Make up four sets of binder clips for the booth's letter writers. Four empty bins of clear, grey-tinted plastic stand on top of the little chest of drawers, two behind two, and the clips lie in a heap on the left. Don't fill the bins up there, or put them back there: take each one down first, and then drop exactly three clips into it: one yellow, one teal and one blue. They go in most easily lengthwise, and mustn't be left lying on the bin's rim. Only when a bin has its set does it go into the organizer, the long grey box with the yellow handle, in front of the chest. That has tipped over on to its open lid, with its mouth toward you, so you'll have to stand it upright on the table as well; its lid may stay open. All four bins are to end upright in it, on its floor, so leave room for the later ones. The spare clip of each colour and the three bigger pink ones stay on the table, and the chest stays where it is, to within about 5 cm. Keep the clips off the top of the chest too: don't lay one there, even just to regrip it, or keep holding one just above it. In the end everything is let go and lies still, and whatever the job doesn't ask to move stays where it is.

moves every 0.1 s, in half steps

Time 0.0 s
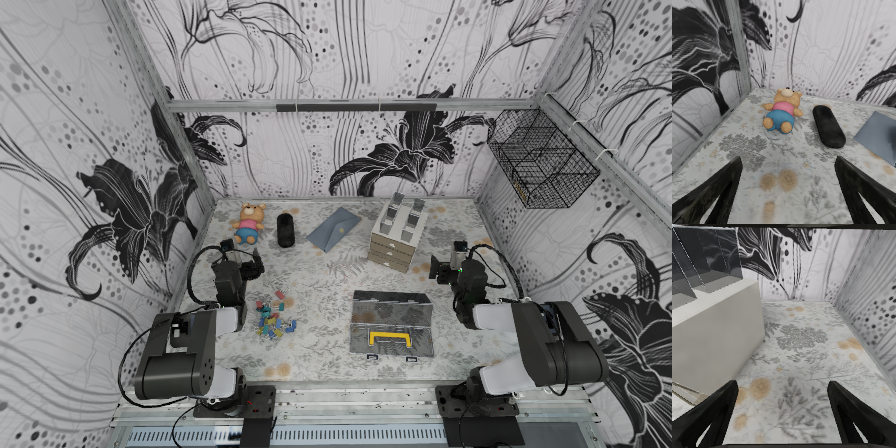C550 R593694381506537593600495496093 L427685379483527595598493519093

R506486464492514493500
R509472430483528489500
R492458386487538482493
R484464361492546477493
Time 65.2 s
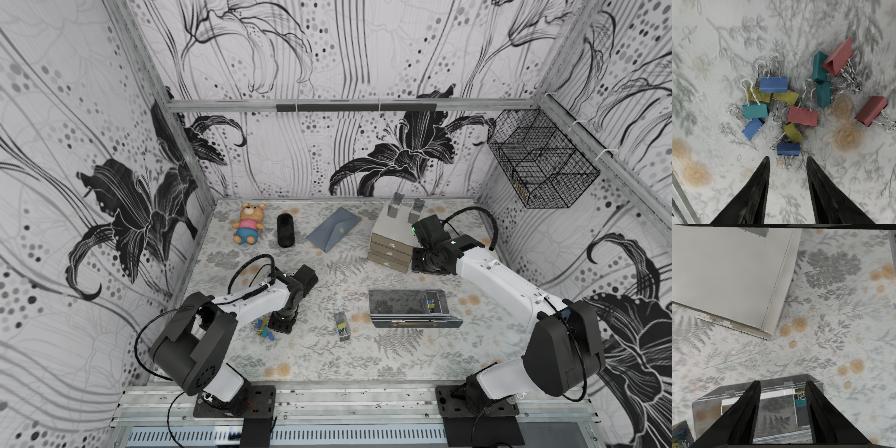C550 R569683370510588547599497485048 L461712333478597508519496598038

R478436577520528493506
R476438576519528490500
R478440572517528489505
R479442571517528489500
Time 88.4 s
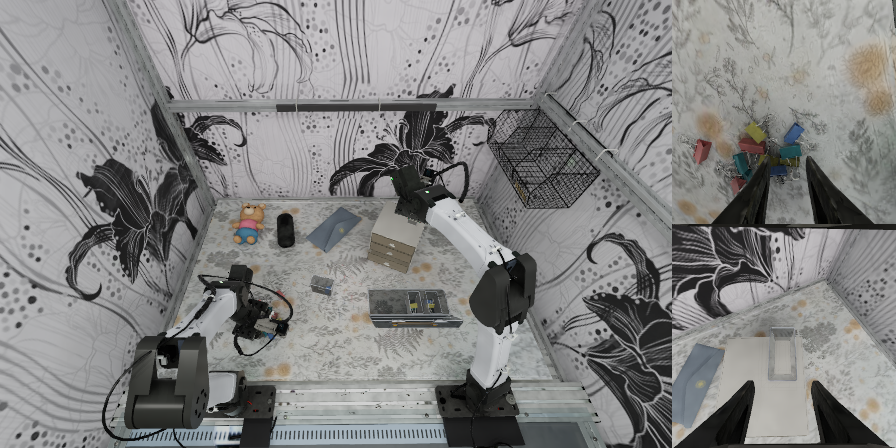C550 R566663406531571563590500456059 L450711328524597503470510405036

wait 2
R498522529504498505500 L501524503492500498500
R496544557510494508500 L499546506485500498500
R506566558506496506500 L501554503482500499500
R512576548499496502500 L501546503485500498500
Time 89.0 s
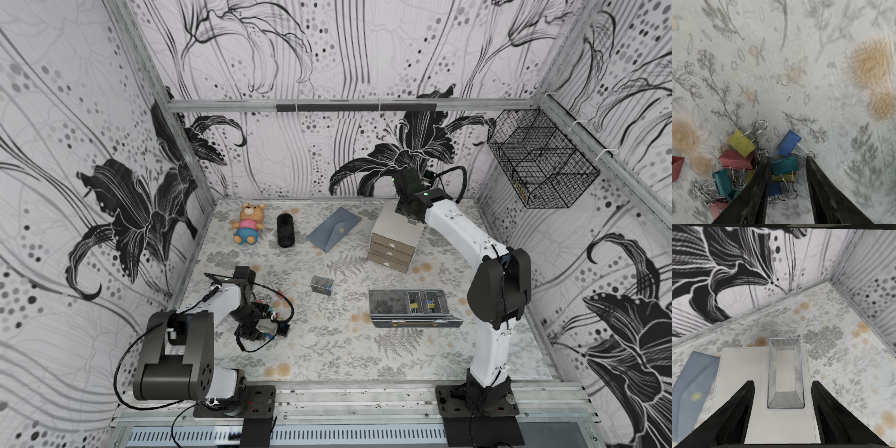C550 R569670412531570564589502454059 L450717326524597493470501405036

R509558530497494498500 L502524505496500500505
R503536520498494499500 L502512505
R498516508498494499500 L501510503
R496508503 L500510500
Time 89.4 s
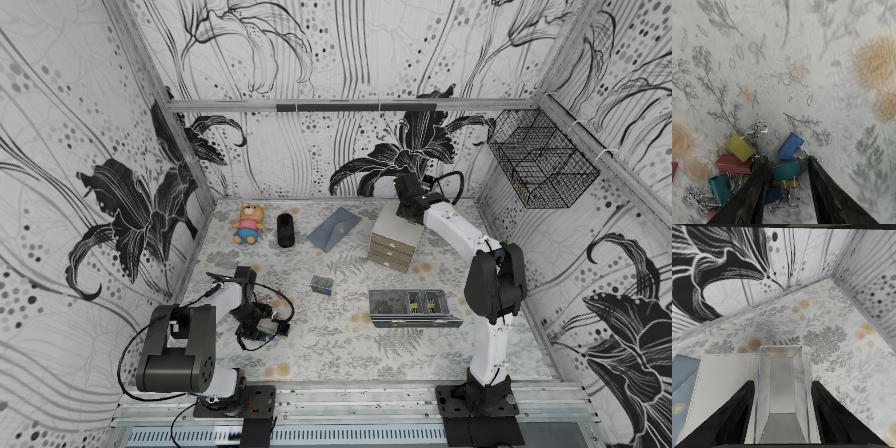C550 R571675414532570563589500455059 L450718327524597492470500405040

R496508500 L500510500
R494508499 L500510500
R494508499497496501493 L500510500
R494508499497496501493 L500510500
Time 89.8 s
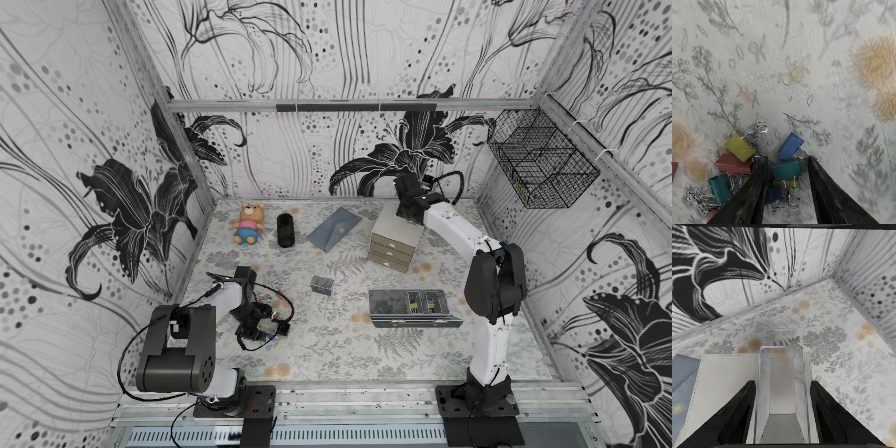C550 R571675414532570564589500455055 L450718327524597492470500405041

R494508499497496501488 L499508493496498500478
R496508500497496501491 L501508487491498500478
R498508495496498500480 L503476499497498498488
R501508489494500499484 L503448504498500499495
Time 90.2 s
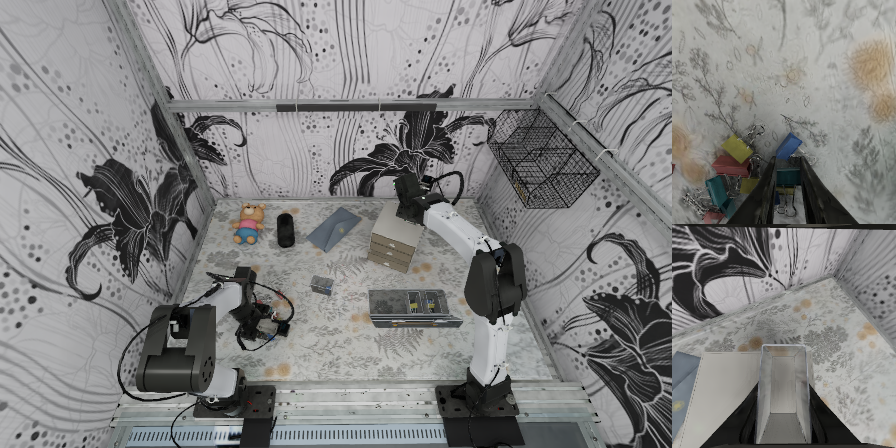C550 R570676414531571563590500456036 L450717326525596491470499405024

R503460474497502496492 L534420530498502499495
R504412459502504497500 L562406557498506499495
R491400406499504493500 L594416578496506500505
R480392359503506490500 L606432582491502500500
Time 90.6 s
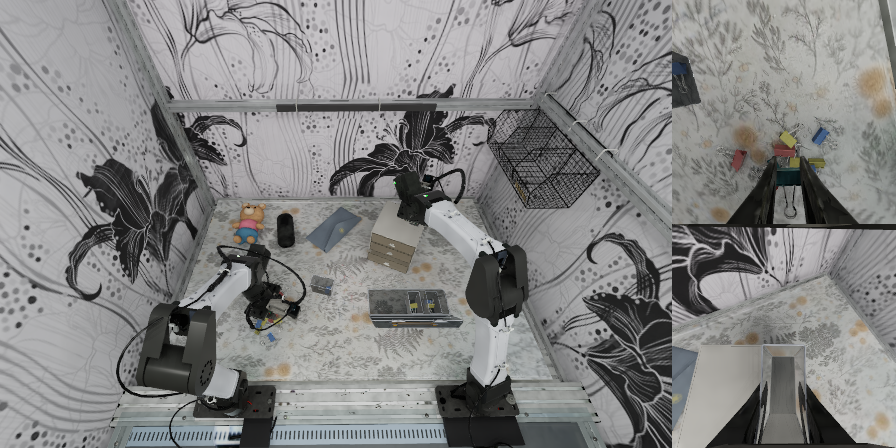C550 R570672408533572561590496456033 L461703338524597494462503407024

R463396324505506491507 L611450585488500500500
R460414313505506491500 L613458588490498501500
R457442323506510494500 L618470593493498501500
R453464330503512495500 L619480594494498499500
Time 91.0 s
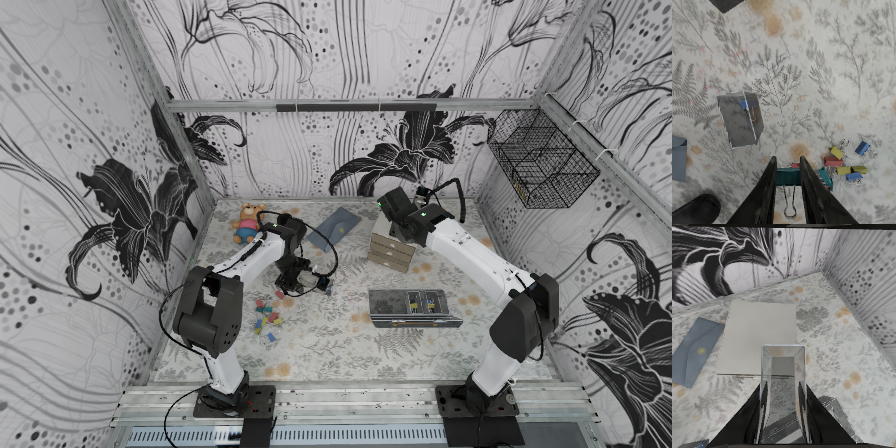C550 R559661385531571563591496460033 L478697352523597492458503409024

R438474340504504500500 L604498585497498498500
R427478347505496503500 L587512574499498497500
R426478349506488506500 L548528533494496499500
R426476354508482507500 L519540506493494501500
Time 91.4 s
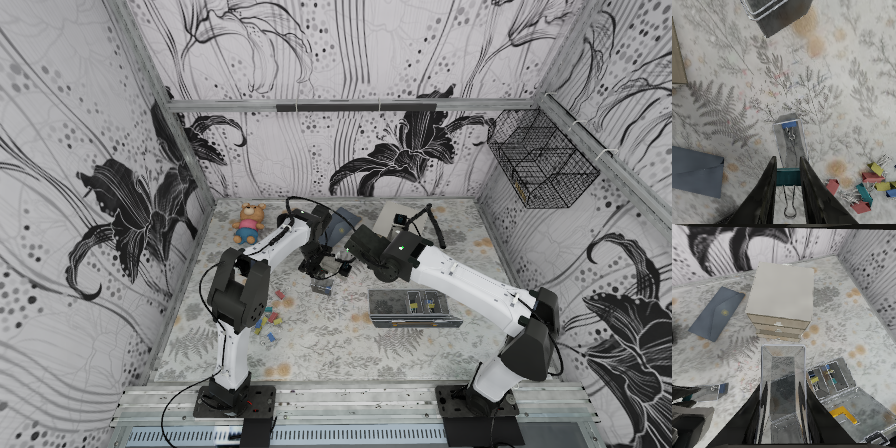C550 R539661358522572565595498470033 L493698365523597492455503411024

R422480356509476505500 L503532495493494501500
R417482360509474505500 L503522495493494501500
R400494367510470515500 L506512501497496498500
R383504373511470525500 L507510504
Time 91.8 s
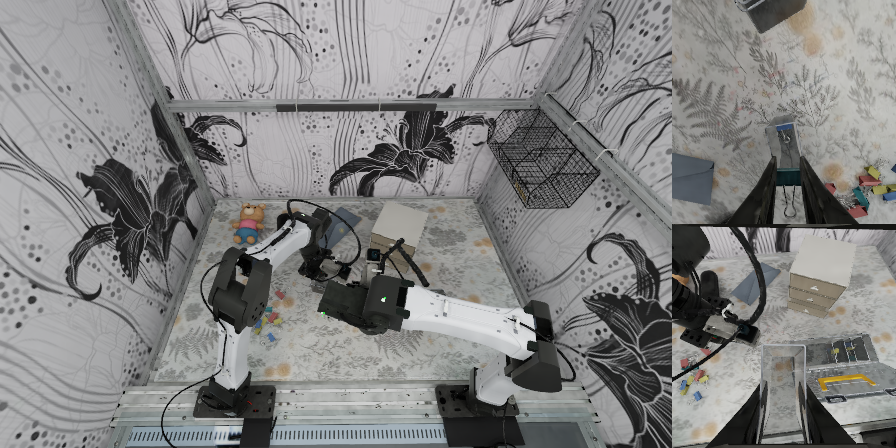C550 R522662336506573568599502489033 L492700363522597490456501410024

R379542417512468536500 L507510504
R382578457511468545500 L507510504
R415620505509466533500 L507510504
R427622528510462526500 L507510504
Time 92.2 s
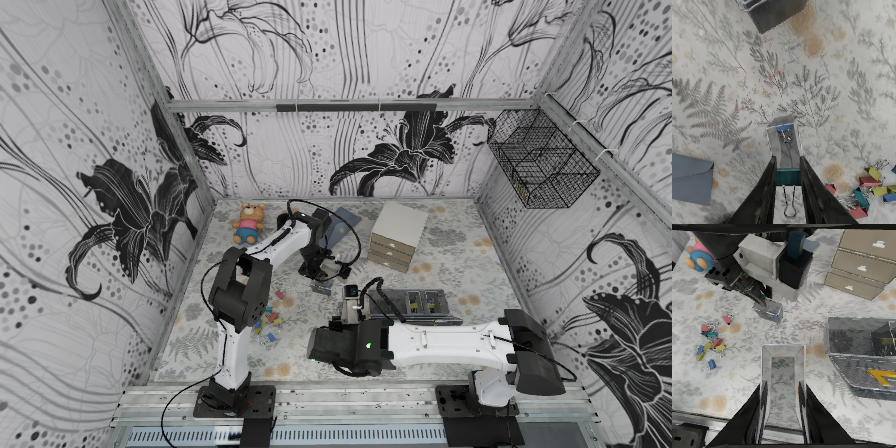C550 R508680324487572568599511508033 L493700363522597490456501410024

R447610537512464516500 L505508503
R463600539513466505500 L505504503
R476576526512476495500 L503500502
R491558516509486489500
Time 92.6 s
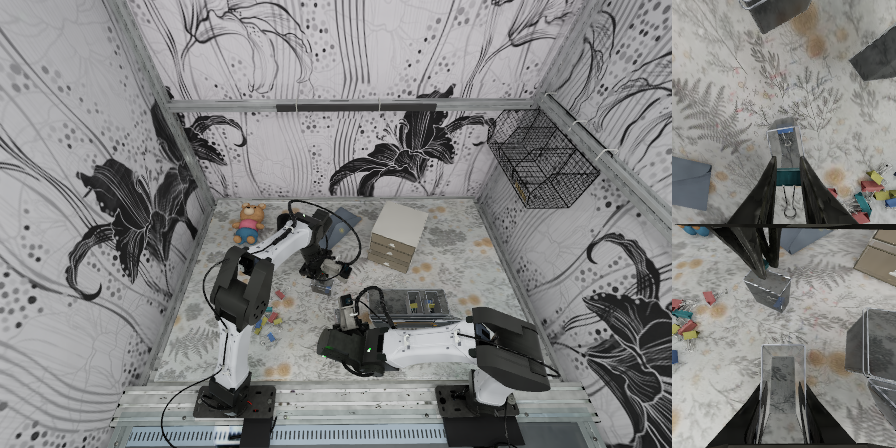C550 R507704329479571567597507524033 L493701364523597489457500410024

R492518510506492494500
R497498505504498497500
R502492505
R503492504
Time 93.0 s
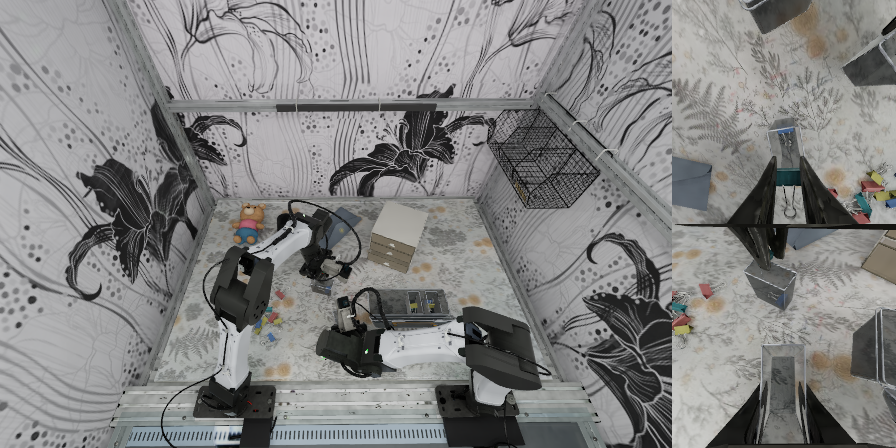C550 R506706330478571567596505526033 L493701364523597489457500410024

R503492504
R503492504
R503492504
R503492504
R503492504
R503492504
R503492502
R502492501
R501492503
R499490502
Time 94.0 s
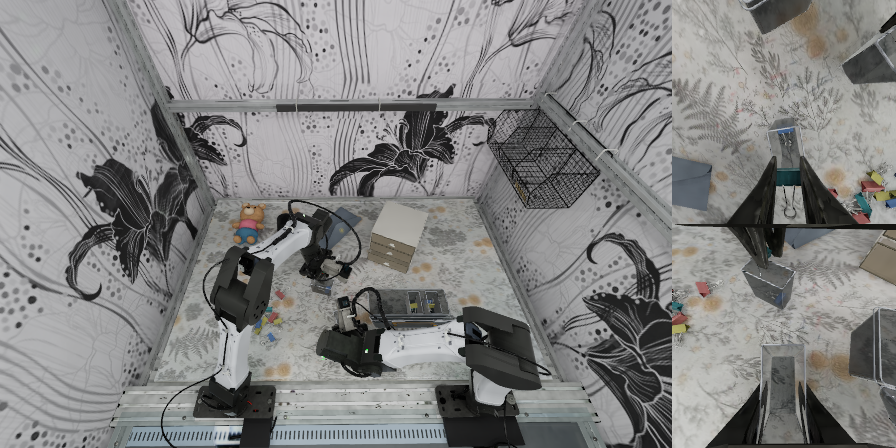C550 R507707330479571567596503526033 L493701364523597489457500410024

R498490503
R496490503
R496492503
R497494501
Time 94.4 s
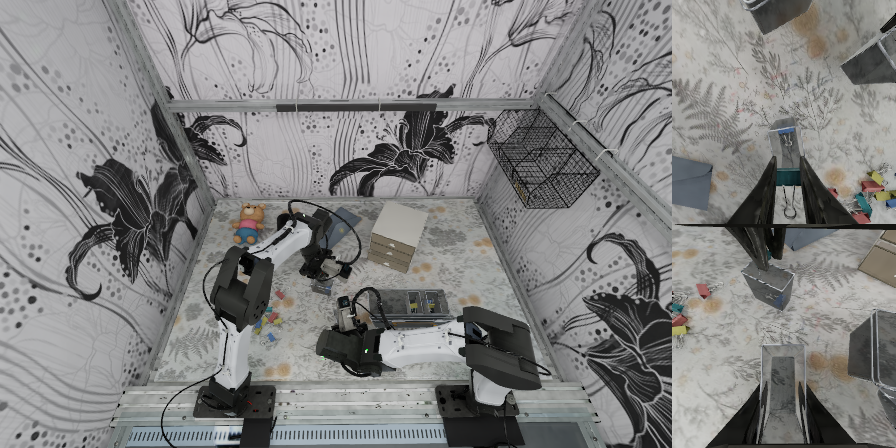C550 R507706330479571568597503526033 L493701364523597489457500410024

R498496499
R498496499
R498496499
R498496499
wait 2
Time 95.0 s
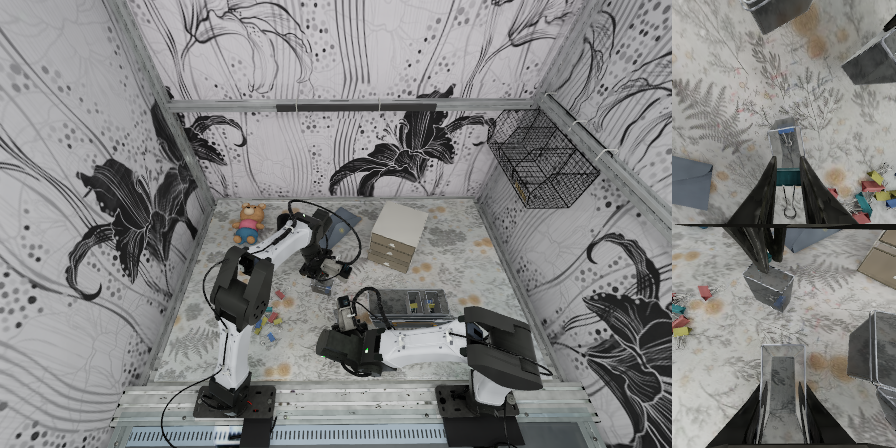C550 R507705330479570568597504526033 L493701364523597489457500410024

hold
hold
R496514500501498498500 L500500500500500500514
R493528501 L501500498500498500513
R495536502500500496500 L476474486505496498508
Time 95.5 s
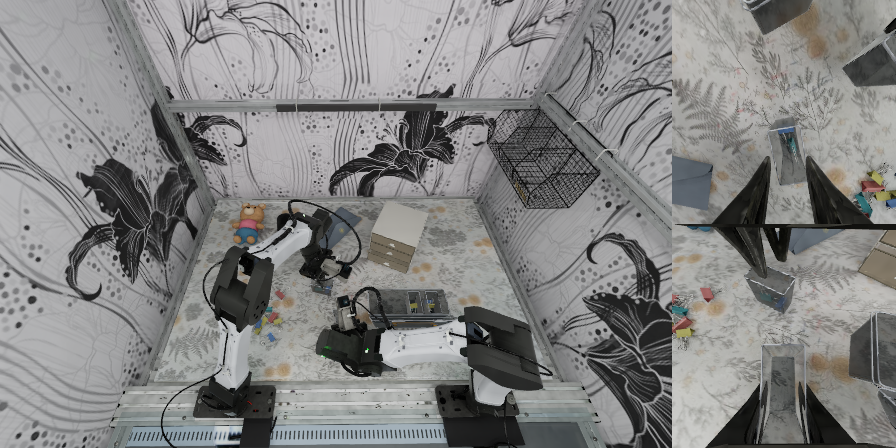C550 R506705330478570568596505526033 L493701364523597489457500410036

R497546501498500492500 L452448476514494496500
R503550499498500487500 L406456448518486496500
R503544499499500490500 L370466433523480497500
R500532500499500493500 L351494417519478499500
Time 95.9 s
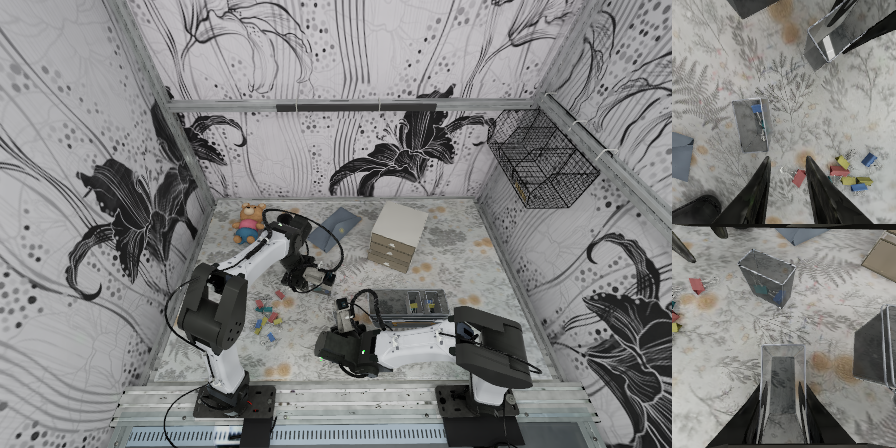C550 R506709330481571568597502526033 L479697353525597495466504406036

R499526502 L349514414515478502500
R500524500 L351526417514480503500
R500524500 L352528420516482504500
R500522500 L375542444518490505500
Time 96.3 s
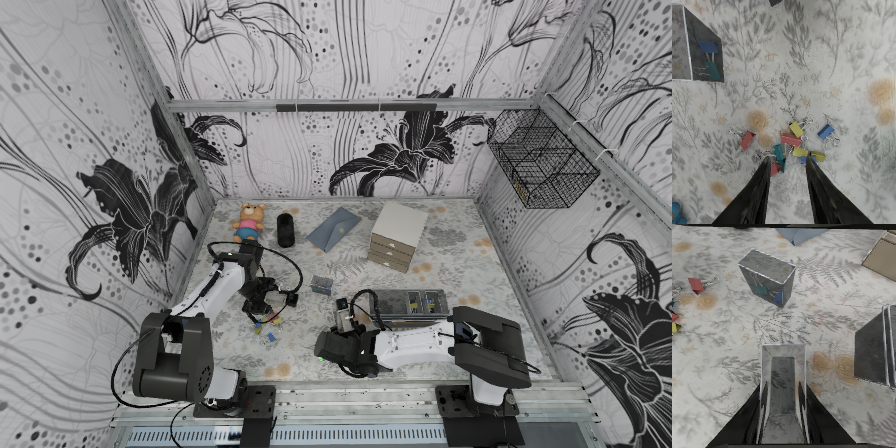C550 R506709331481571568597502526033 L457700339526597502481507402036

R502524501 L398556466517496507500
R502520501497500496514 L443564487509504505500
R500510500499498497514 L471564498503508504500
R506506497498498495519 L491542500501508503500
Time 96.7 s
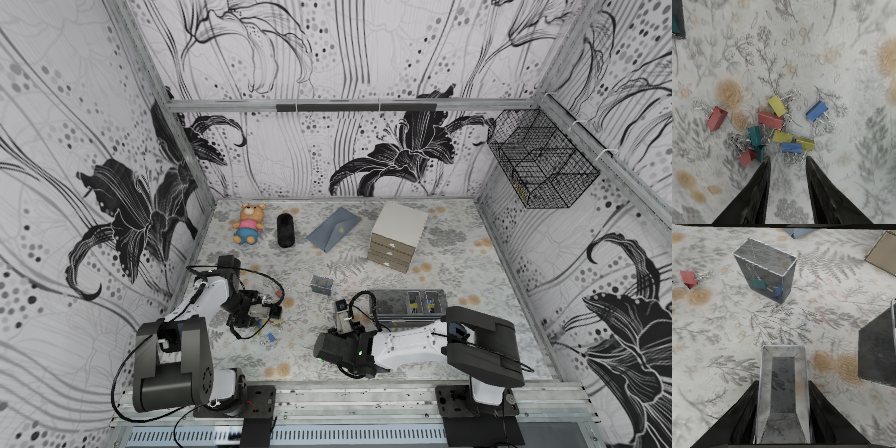C550 R506712331482571568597500526048 L445709335525597504485509402036

R516508493498498492511 L495524493498506503500
R525468484492498486505 L496508491
R535426474486498481500 L494506490
R542388457468504480500 L494506490
